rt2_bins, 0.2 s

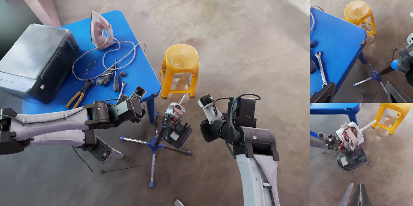R 332 -65 219, 21 42 -88, 88 -48 -2, 0. L 262 219 137, 69 9 -72, 1 -99 -11, 78. Camera 88 -12 803, 32 23 -92, 60 -80 0

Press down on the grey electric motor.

0 132 145 121 130 127 146 255 114 110 127 132 120 111 38
